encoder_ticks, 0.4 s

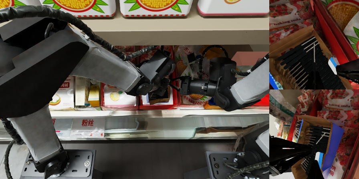R joints 16 103 19 51 -39 23, 291 -85 94, 44 79 -43, 46 -61 -64, 0. L joints -52 107 52 5 -14 -18, 301 -38 86, 57 -33 -75, -49 -87 1, 5. Camera -58 46 595, 53 1 -85, 1 -100 -1
2230,3222,2262,2625,1602,2304,0,1456,3266,2635,2101,1890,1847,5

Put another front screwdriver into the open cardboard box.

2234,3214,2264,2600,1614,2307,0,1457,3275,2643,2101,1877,1849,1
